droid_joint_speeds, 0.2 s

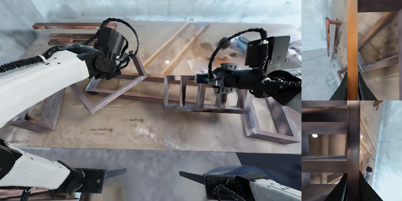R joints 9 80 65 -31 -10 -84, 384 -216 216, 66 28 -70, 72 2 69, 19. L joints -24 100 84 -36 -37 45, 449 224 214, 69 36 -63, -50 -39 -77, 19. Camera 64 11 570, 50 3 -87, 4 -100 -1

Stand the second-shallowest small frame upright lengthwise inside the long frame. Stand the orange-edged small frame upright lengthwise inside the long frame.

[0.00, -0.01, -0.25, 0.50, 0.02, -0.07, 1.00, 0.05, -0.23, -0.55, 0.81, 0.37, 0.79, 1.00]
